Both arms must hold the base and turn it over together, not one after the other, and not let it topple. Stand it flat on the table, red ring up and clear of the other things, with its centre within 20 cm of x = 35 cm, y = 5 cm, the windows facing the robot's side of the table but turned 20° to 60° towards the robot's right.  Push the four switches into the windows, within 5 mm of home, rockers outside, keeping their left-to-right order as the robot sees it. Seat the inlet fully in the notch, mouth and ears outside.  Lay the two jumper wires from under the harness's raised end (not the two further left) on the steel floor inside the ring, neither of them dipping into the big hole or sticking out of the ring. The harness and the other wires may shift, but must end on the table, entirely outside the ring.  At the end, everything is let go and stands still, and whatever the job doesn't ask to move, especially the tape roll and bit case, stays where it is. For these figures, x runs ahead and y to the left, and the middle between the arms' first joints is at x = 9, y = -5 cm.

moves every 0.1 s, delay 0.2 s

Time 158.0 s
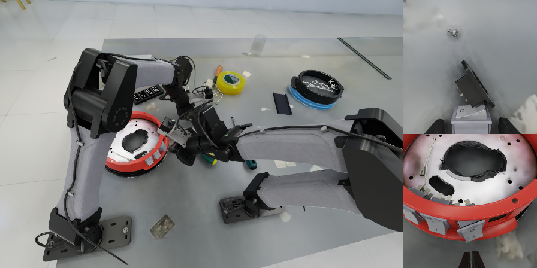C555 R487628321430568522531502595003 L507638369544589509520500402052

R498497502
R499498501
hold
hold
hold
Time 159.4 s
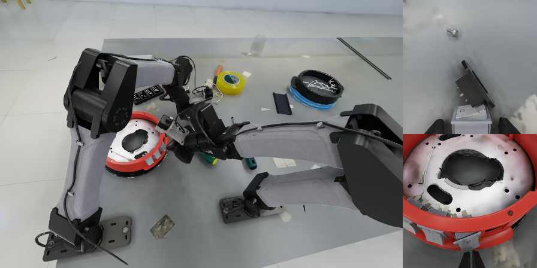C555 R485626322428566523531501595003 L507638369544589509520500402052

R499503500
R500503500
R500503500
R500503501
R501503501
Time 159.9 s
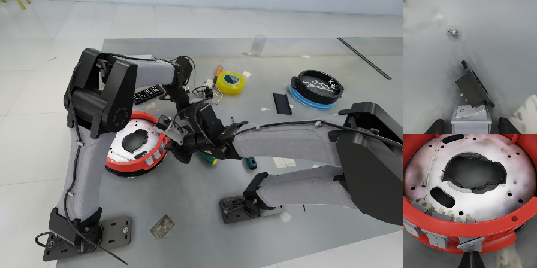C555 R484626322428566522530501595003 L507638369544589509520500402052

R501502502
hold
hold
hold
hold
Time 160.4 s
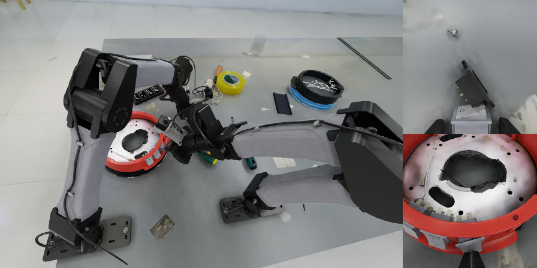C555 R484627322429566523532501595003 L507638369544589509520500402052

hold
R498500499
R497500498
R496500498
R496499499
R497499500
hold
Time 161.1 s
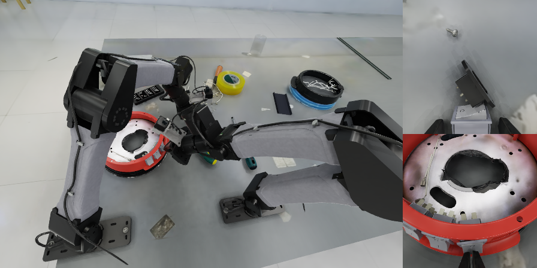C555 R483627321429567523531501595003 L507638369544589509520500402052

hold
hold
R502499499 L500500500500500500465
R505498499 L500500500500500500465
R508497497 L500500500500500500481
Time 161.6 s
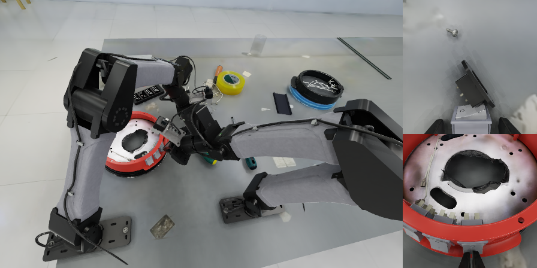C555 R483627321429567523532501595003 L507638369544589509520500402044

R512496496 L500500500500500500492
R516493494 L500500500500500500492
R521494491 L500501500500500500492
R528494491495499497500 L499499500
R533493490493498496500 L498497500
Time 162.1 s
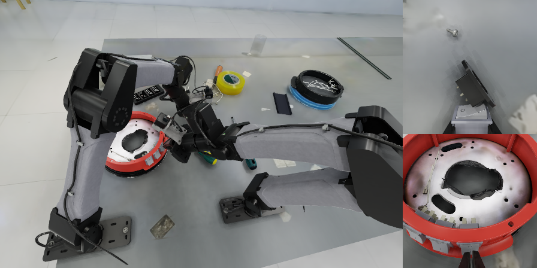C555 R483622322427563526533499594003 L507638369544589509520500402026

R540494496486498497500 L497493499
R543492500481497499500 L496488499
R545492502476497501535 L496481498502500498490
R544492496474494502535 L496474498504500497490
R541494490471492504518 L488461500511503497490
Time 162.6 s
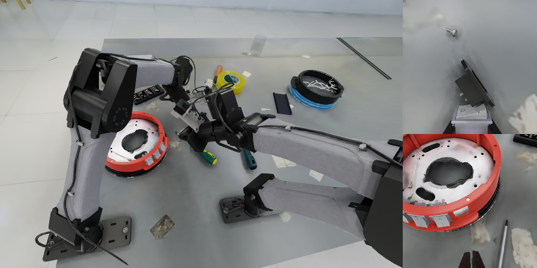C555 R497616329430565528542506590011 L507638368544589508520499402026

R540493486470492506500 L481448506517506497490
R523491485473491507500 L460442506528510498490
R506489484476492508500 L443441507537513498490
R480489483482491508500 L429444503542516498490
R468490486486494507500 L428443509547518498490
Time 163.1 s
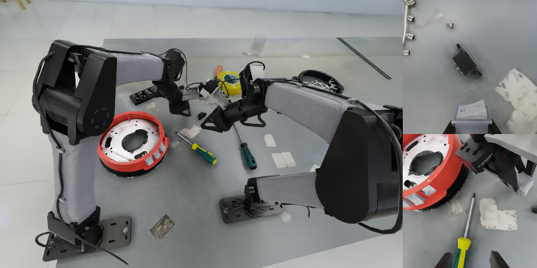C555 R514612340430570514546529584038 L498629365545588515514510402026

R462492487489496506500 L442445507551521499490
R465493492490499505500 L456449500552523500490
R472494498492501505500 L493458487552524501490
R478495501493502504500 L522465478552524501490
R485497500494502503500 L539470477548521500490
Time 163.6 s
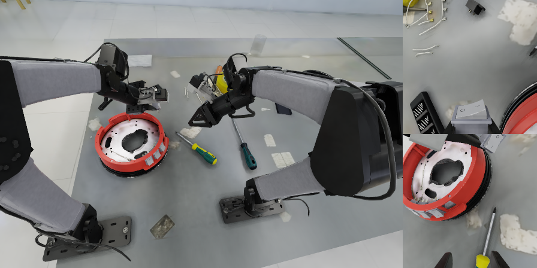C555 R503610339427569503539537584038 L470616359552573544499552415026

R489498499495501502500 L545469482545518499490
R494499497496501501500 L535465495538512498490
R498500495496500501500 L525465502532507497490
R500501494496500500500 L513466510525502497490
R501502494496500500500 L506470512519500498490
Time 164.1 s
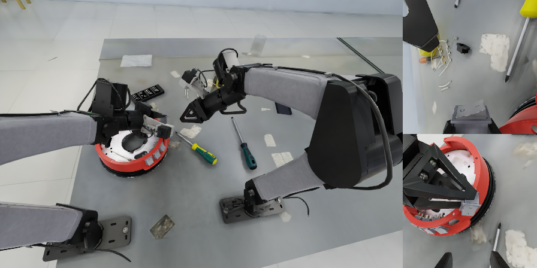C555 R497608341426567503539540583038 L482616345565553554481580444026

R501502494496499500500 L502474512514498499490
R501501493496499500500 L501477511512498499490
R501501493496499500500 L500479510511498499490
R501501493496499500500 L501480509510498499490
R501501493496499500500 L501483507508498500490
